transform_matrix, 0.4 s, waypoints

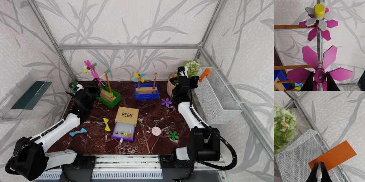R 396 -436 373, 59 -81 5, -51 -32 80, 5. L 402 200 345, 100 -3 4, -4 0 100, 20. Camera -134 -61 878, 65 0 -76, -1 -100 0
right matrix: 0.625 -0.512 0.590 0.396 0.497 -0.321 -0.806 -0.436 0.602 0.797 0.054 0.373; gripper: 0.005
left matrix: 0.034 -0.040 0.999 0.402 0.999 -0.001 -0.034 0.200 0.002 0.999 0.040 0.345; gripper: 0.020

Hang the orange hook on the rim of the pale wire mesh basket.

right matrix: 0.624 -0.507 0.594 0.395 0.502 -0.323 -0.802 -0.442 0.599 0.799 0.053 0.374; gripper: 0.000
left matrix: 0.033 -0.037 0.999 0.406 0.999 -0.003 -0.033 0.196 0.004 0.999 0.037 0.345; gripper: 0.000
